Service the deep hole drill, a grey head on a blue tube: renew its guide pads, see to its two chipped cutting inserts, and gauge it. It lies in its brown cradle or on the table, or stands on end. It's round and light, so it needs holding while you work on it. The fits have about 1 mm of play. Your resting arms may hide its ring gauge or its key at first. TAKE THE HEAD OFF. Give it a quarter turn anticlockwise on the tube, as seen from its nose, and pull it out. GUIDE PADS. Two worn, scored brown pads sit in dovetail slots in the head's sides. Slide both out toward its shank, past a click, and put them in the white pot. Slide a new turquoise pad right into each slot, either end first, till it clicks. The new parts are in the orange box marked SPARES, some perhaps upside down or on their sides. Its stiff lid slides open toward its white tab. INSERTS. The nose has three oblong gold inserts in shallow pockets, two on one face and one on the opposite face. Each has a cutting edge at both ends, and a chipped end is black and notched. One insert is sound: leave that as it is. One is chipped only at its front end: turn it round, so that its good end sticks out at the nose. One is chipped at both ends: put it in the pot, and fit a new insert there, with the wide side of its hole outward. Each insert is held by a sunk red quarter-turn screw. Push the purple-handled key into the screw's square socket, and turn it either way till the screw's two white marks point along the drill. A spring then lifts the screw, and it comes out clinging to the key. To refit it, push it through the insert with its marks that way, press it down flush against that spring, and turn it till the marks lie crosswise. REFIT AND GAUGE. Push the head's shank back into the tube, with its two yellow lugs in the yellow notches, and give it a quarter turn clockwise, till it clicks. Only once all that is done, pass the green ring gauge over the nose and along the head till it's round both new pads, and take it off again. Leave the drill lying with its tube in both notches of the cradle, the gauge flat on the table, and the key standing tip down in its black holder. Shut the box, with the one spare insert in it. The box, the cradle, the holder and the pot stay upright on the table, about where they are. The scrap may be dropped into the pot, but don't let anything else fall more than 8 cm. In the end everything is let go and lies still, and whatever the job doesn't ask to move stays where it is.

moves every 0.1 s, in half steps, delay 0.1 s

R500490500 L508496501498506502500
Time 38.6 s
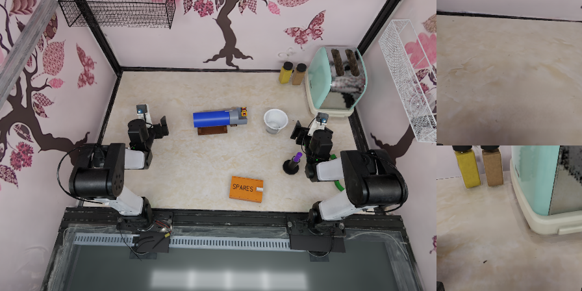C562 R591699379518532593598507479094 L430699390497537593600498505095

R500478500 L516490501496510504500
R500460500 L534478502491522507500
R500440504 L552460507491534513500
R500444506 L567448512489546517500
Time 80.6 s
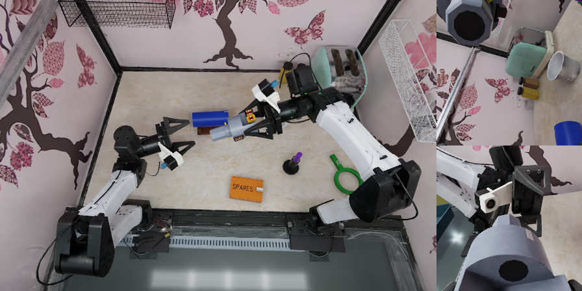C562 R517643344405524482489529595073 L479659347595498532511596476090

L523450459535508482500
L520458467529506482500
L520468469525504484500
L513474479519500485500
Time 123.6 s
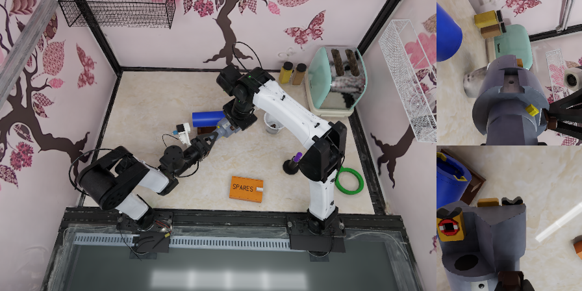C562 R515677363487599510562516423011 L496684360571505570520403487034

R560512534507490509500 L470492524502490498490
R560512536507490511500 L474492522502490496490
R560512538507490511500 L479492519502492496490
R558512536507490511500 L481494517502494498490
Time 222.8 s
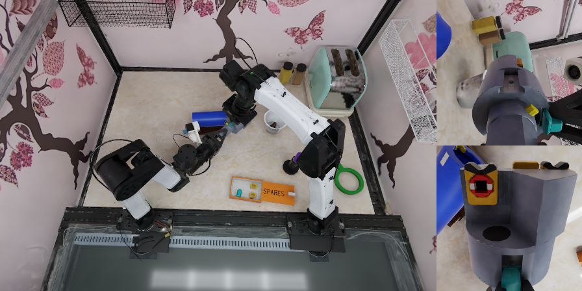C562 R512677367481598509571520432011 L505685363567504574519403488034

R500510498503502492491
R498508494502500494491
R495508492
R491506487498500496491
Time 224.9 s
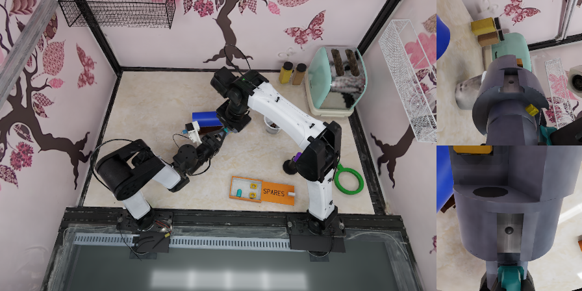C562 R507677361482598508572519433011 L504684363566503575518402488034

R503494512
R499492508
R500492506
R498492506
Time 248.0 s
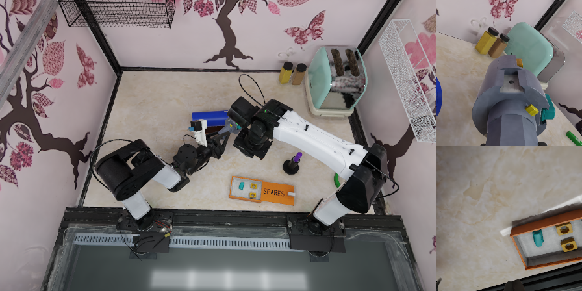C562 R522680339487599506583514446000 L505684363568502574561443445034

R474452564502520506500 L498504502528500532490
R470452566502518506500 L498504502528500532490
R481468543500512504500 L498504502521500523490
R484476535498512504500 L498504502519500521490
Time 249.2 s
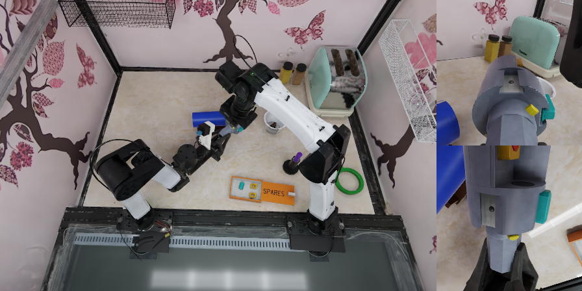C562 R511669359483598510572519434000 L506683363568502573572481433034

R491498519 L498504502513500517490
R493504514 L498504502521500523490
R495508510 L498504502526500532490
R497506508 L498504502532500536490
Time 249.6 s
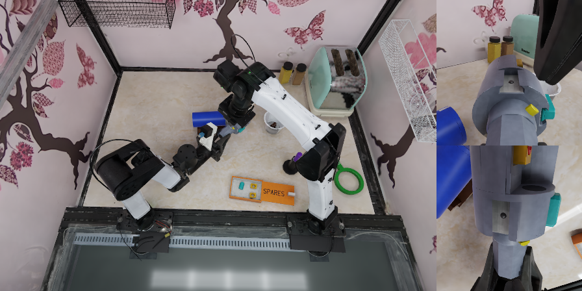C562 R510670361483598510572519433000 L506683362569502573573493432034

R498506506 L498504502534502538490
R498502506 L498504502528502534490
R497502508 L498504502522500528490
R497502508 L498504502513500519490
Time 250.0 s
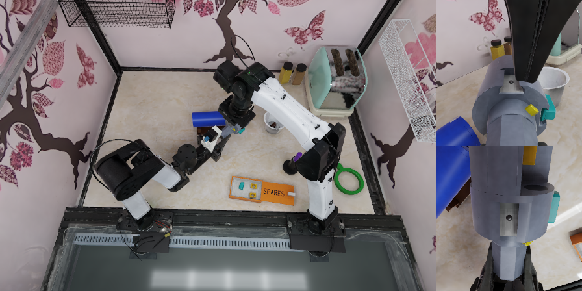C562 R510671361483598509572519433000 L506683362569502572571515431034

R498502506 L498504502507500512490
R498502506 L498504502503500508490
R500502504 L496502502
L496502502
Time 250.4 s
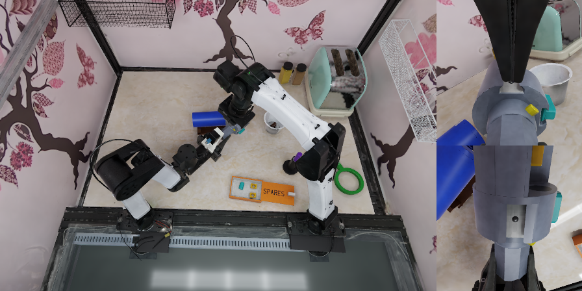C562 R510671361483598510571519432000 L506683362569502572570522432034

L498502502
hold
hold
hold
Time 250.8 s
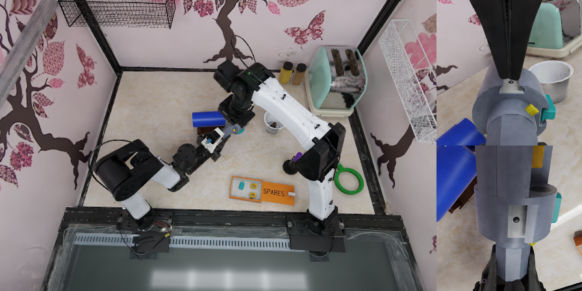C562 R510671362482598510571520432000 L506684362569503572570523432034

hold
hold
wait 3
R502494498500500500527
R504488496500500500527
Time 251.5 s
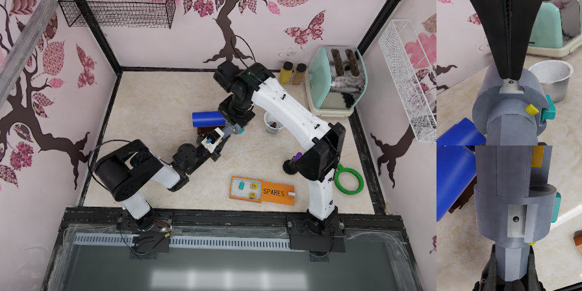C562 R510671362482598510571520432004 L506684362569503572570523432034

R521490483500496498518
R536492472498492496500
R551504457498486494500 L498496502
R555504450502478496500 L498494502
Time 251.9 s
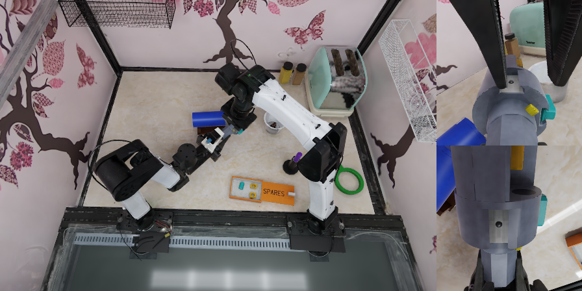C562 R513674359485599507572515432027 L506684362569503572570523432034

R551504449504476498500 L498494502
R541512451506472500500 L491492507498496500490
R533520450506472500500 L485490513498494500490
R529528448506470498500 L479488519498492500490
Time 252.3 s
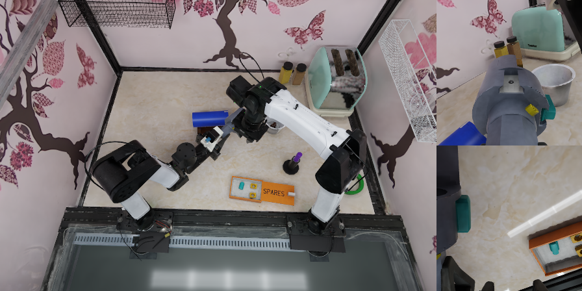C562 R523678349490599502578510438027 L505682363569502573571523433034

R518532443506470498500 L474498522498490502490
R508532440506468498500 L472508524496490502490
R502534440506466496500 L472518526496488504490
R494536443506468496500 L479524521496492502490
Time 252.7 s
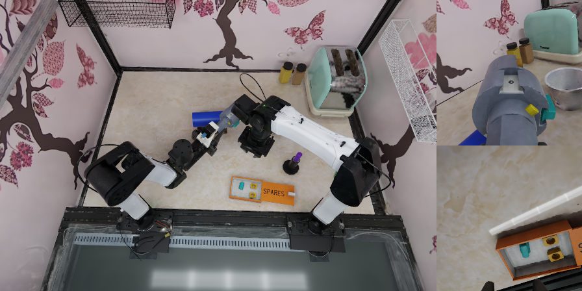C562 R528687339493600498586505449027 L500679367564501577574523437034

R490538445506470494500 L485528515496494502490
R485538447506470494500 L489532511496496502490
R488520467508478499500 L494526506
R484516475508482499500 L498518502
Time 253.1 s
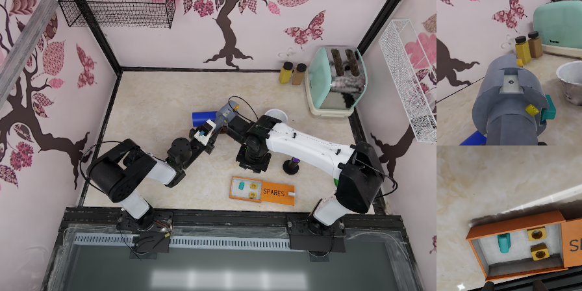C562 R527695328498600495592500462027 L498682370561503579576523440034

R481512479510484501500 L500512498
R480514475508484499500 L500512498
R484514475506486498500 L500514498
R487510483506490498500 L500514498
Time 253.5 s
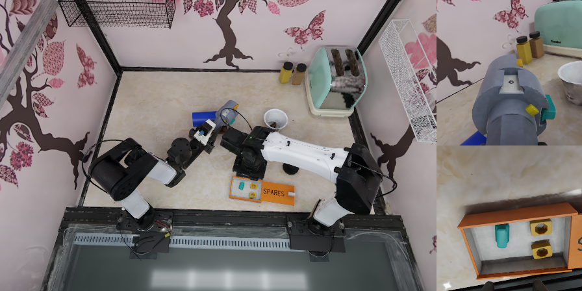C562 R524699323499600496595500470027 L498682370561502579577523440034

R491510489504494496500 L498514498
R493510489504494496500 L498508496
R493512491504496496500 L498506496
R495514490502494494500 L498506496
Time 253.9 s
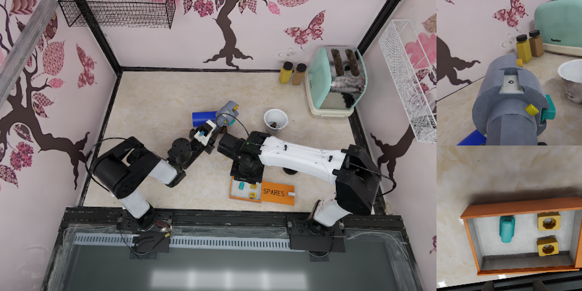C562 R522700320499600497596501473027 L498683370561502579577523440034

R495514490502494494500 L498508498
R495514490502496494500 L498506498
R496510494502496494500 L500504498
R500506498502498494500
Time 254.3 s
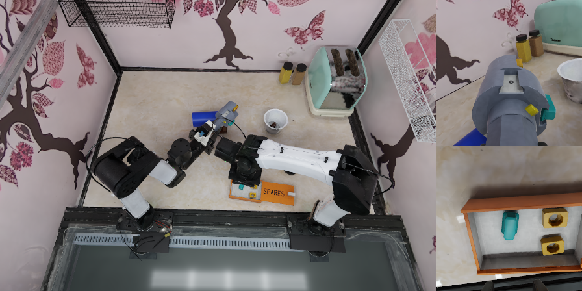C562 R521702319499600497597500476027 L497683370561502579577523440034

R502504500
hold
hold
hold
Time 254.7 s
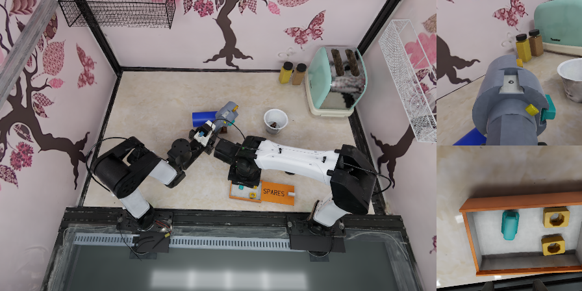C562 R521703318500600497597499476027 L497683370561502579577522440034

hold
hold
hold
hold
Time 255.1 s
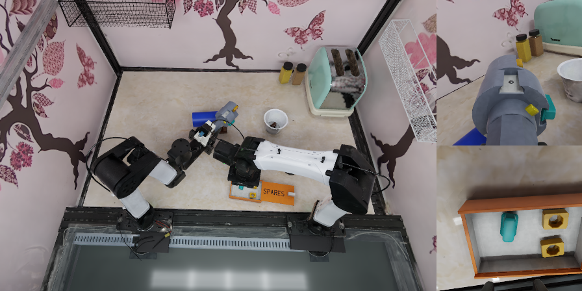C562 R521703318502600498597498476027 L497683370561502579577522440034

hold
hold
hold
hold
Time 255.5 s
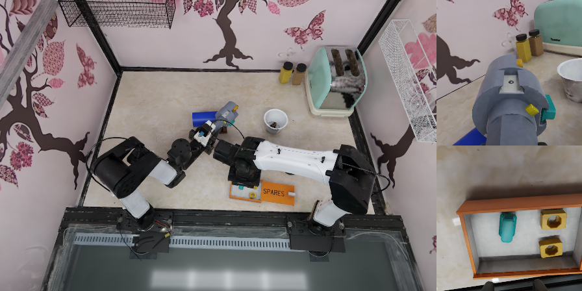C562 R521703318502600498597497476027 L497683370561502579577522440034

hold
hold
hold
hold
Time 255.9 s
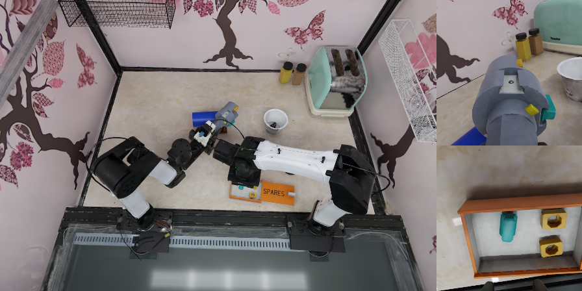C562 R521703318502600498597498476027 L497684370561503579577523440034

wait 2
R500502502500502500500
R500504504500504500500
R501510508500510500500
R501514514502514502500
R501524516502514502500
R501532516502514502500
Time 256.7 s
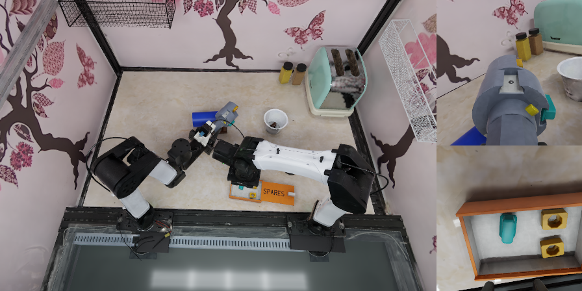C562 R521703319502600498596497474027 L497684370561503579577523440034

R505546510500510500500
R506552506500508500500
R504540506
R502536506
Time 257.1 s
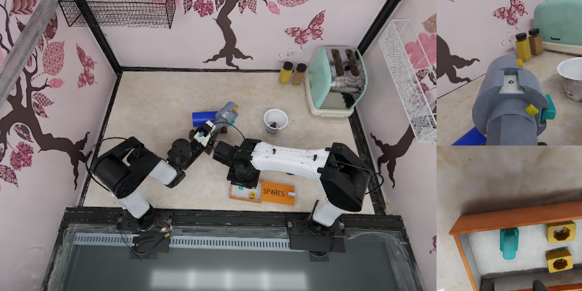C562 R521709319503600498595497470027 L497684370561503579577523440034

R501534508
R504534506
R506532504
R504530504
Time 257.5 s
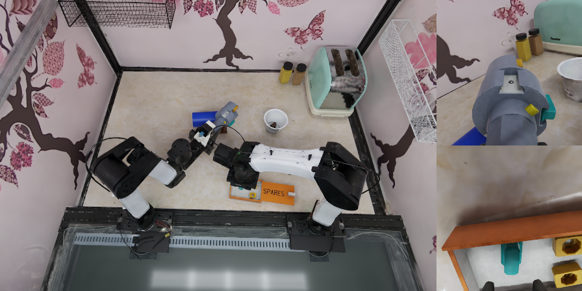C562 R521713320502600498595498469027 L497684370561503579577523440034

R506524504
R506522504
R506522502
R508522503
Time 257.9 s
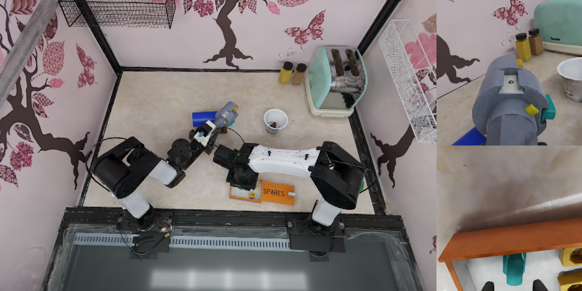C562 R520715320501600498595498469027 L497684370561503579577523440034

R510524503
R510520503
R508518503
R508514503
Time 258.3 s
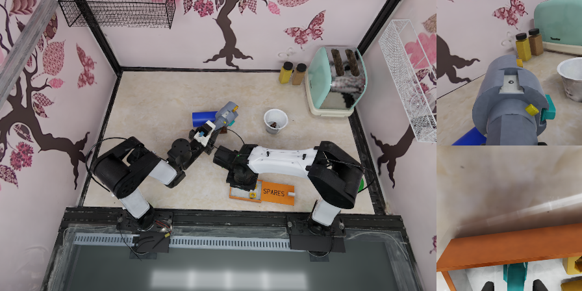C562 R520716320501600498595498469027 L497684370561503579577523440034

R510514501
R510512501
R512512501
R508508501
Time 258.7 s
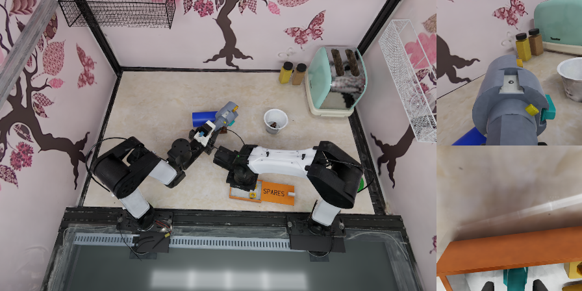C562 R520717320501600498595498469027 L497684370561503579577523440034

R504506502
hold
hold
hold
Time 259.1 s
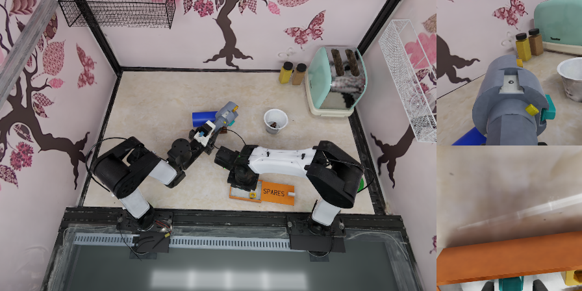C562 R521718320501600498595498468027 L497684370561503579577523440034

hold
R502500498500500498474
R500500498500500500474
R502500498500500500490
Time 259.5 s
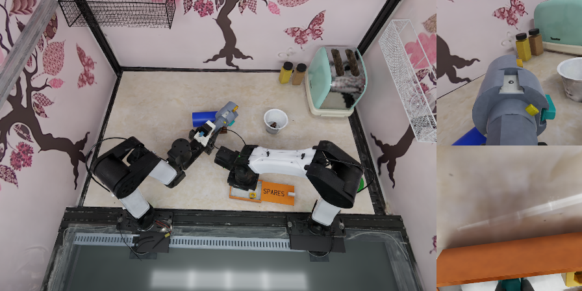C562 R521718320501600498595498468011 L497684370561503579577523440034

R500500500500500500491
R500500498500500500491
R500496498
R502492500
R500476500
R500460500
R499432510
R490406523504504504491
R488416523503504508491
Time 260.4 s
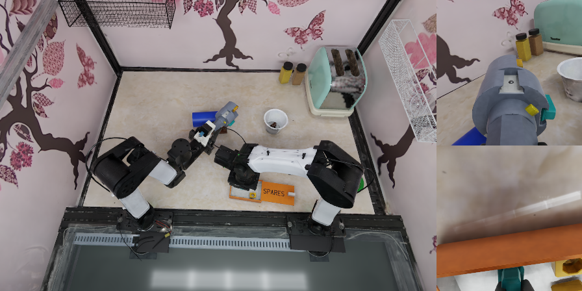C562 R522715321503600497594496467011 L497684370561503579577523440034

R492420532505506508491
R498424538504508506491
R493420550503510508491
R488414557505510512491
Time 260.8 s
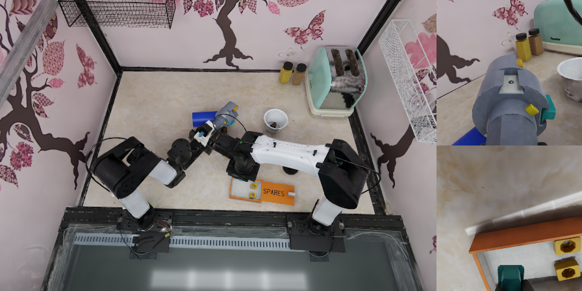C562 R520705327499600499593500462011 L497684370561503579577523440034

R490418557503510510491
R490422555503508510491
R492446536500504506491
R492450534500504506491
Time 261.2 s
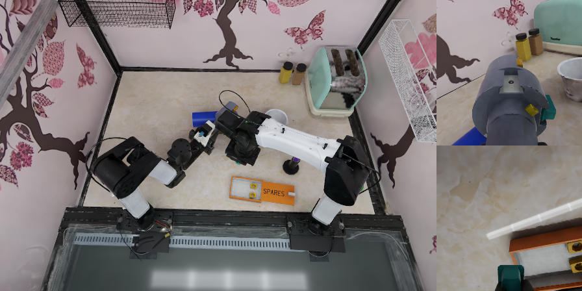C562 R518693338493600505589508454011 L497684370561503579577523440034

R492448536497504508491
R484432553501508510491
R487444539501504510491
R488444537501504510491
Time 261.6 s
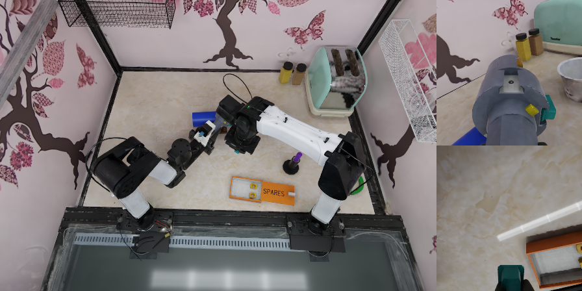C562 R516685346490599507585512449011 L497684370561503579577523440034

R490446535499506508491
R484432553501508510491
R487446539501506510491
R490448535499506510491 L502500500
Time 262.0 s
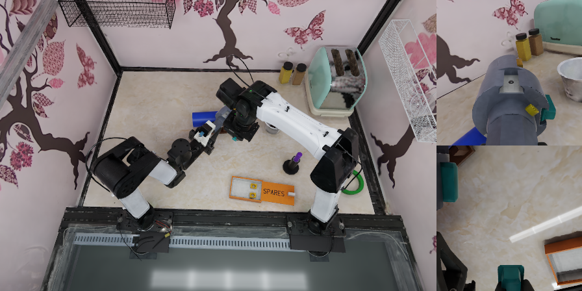C562 R514677354486599510582517445011 L497684370561503579577523440034

R492452534497506508491 L504500498
R485448543499508510491 L504500498
R490460527499506508491
R495478512498504506491 L516498493
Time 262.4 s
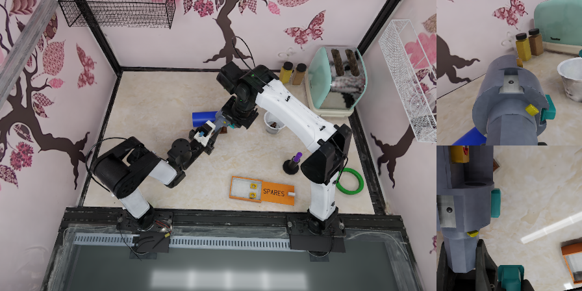C562 R512670362483598512579521442011 L497684370561503579577523440034

R494488506496502506491 L529496486502500500490
R489490511498502506491 L533496484
R487490515499502508491 L529494492504498500490
R489490509502502506491 L520494501504494500490
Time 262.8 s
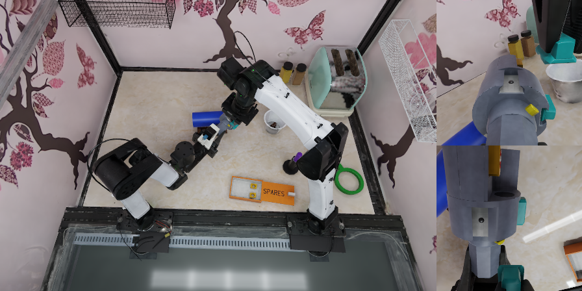C562 R512670363483598511578520440011 L501684366563503577575523438034

R492492505502500506491 L518492505504492500490
R490492505502500506491 L520494503504494500490
R490494503502500506491 L520498503504496502490
R490496503502500506491 L520500503504496502490
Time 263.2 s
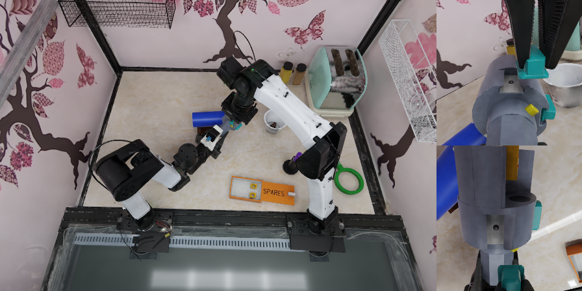C562 R512670364483598511577520440011 L504682365563501578576523439034

R492498501 L516502505
R492496503 L512504507
R492492503502498506491 L507504509
R490490503502498506491 L507504511
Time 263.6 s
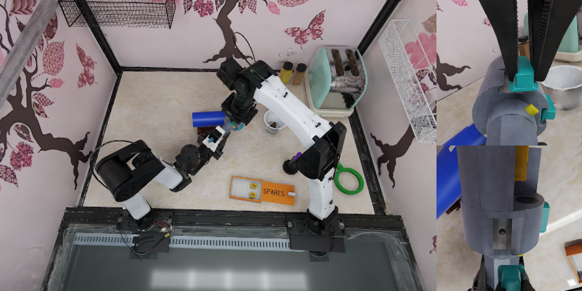C562 R512671364484598510577519439011 L505682364562501578576524439034

R490490503502498506491 L507504511
R492490503502500506491 L508504507
R492490505504500506491 L504500502
R494492506 L502496500
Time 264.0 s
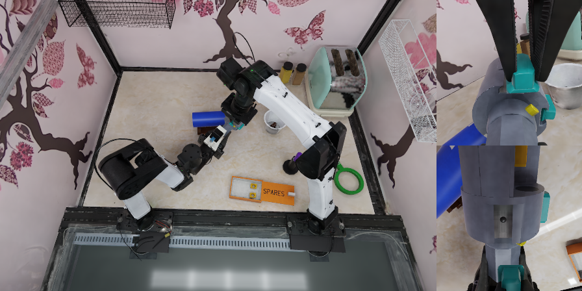C562 R512671364482598510577520439011 L506683365561502579576525440034

R496492504 L500496500
R500492502 L500496500
R502494500
R502494500
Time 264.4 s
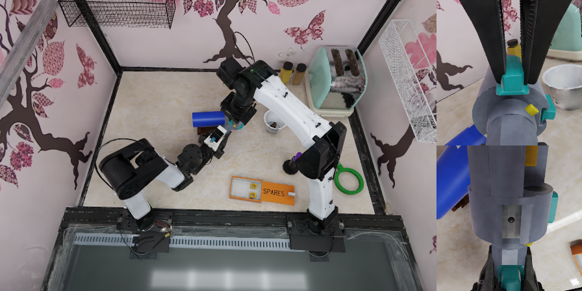C562 R511671364481598511577522440011 L506683365561501579576525441034

R502494498
R502494498
R502494498
R502496498
R502496498
R500496498
R502496498
R502496498
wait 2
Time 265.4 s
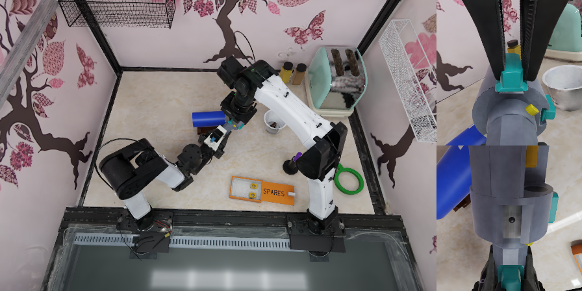C562 R511670364480597511577523440011 L506682365561501579577525441034

hold
R500504500
R500504500
R500504500
R500506500
R500508500
R498516502
R498520504500502502491
R496522506
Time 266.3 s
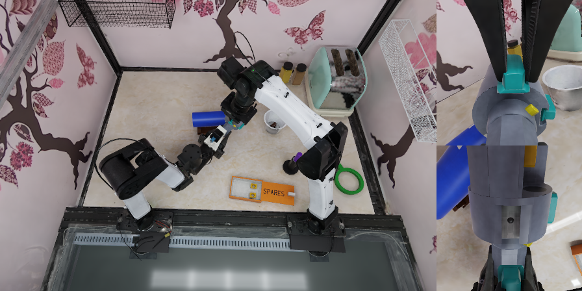C562 R511671364481598511577522440011 L506682365561501579577525441034

R496516506
R493504508504502504491
R494502506
R496502506
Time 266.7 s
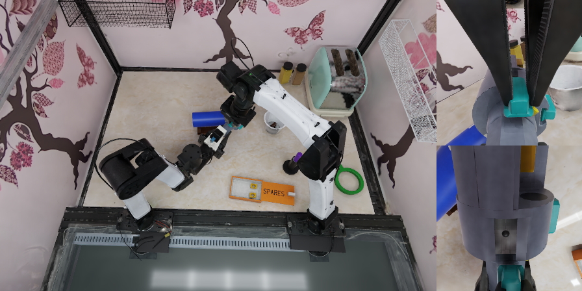C562 R511675365481598511576522439011 L506682365561501579577525441034

R498502500
R500500498
R502496498
R500494498
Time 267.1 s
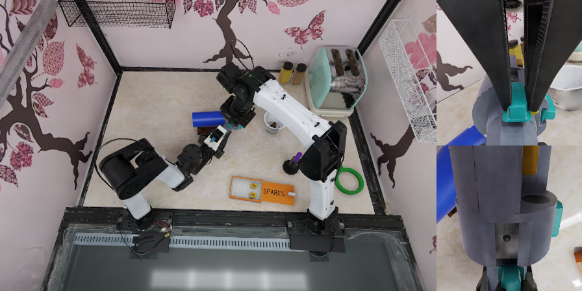C562 R511676365481597511576522439011 L506682365561501579577525441034

R498496502
R496500504
R496500504
R496500504
R496500504
R496500504
R496500504
R496500504
R496500504
R496500504
R498500502
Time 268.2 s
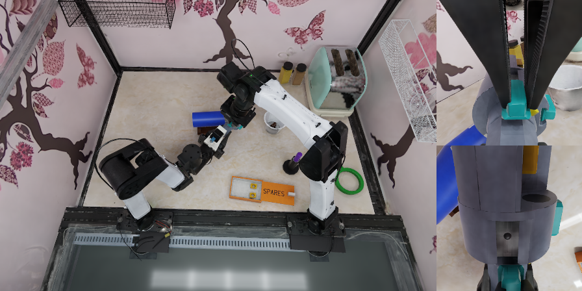C562 R511675365480597512576523439011 L506682365561501579577525441034

R498502502
R498504500
R498504500
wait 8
R500502502500500500507
R502502502
R504500504
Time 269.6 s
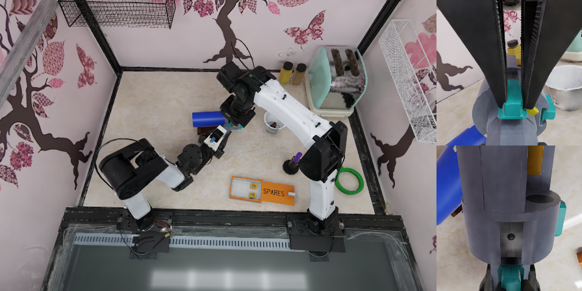C562 R510675365480597512576524439011 L506682365561501579577525441034

R506500504
R508502507
R507502509
R509502509
